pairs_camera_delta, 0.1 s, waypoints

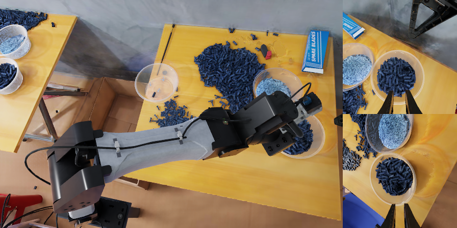R 407 17 577, -35 14 93, 94 1 35, 14. L 280 32 574, 81 -1 59, 34 82 -45, 18. Camera 720, -11 -38 -92

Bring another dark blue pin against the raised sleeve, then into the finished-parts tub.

done
